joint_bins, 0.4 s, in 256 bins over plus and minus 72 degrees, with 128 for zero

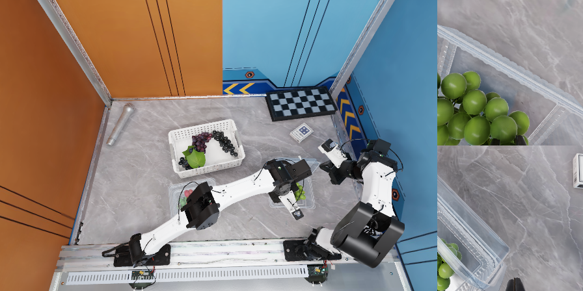R joints -35 77 57 -58 -38 -71, 269 -364 149, 47 42 -77, 66 -76 -1, 0. L joints -69 148 142 -67 3 89, 196 -226 66, 6 -29 -96, -36 89 -29, 12. Camera -107 22 976, 50 0 -86, -3 -100 -1

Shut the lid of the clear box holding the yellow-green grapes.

128 128 128 128 128 128 0 128 127 122 133 128 128 21
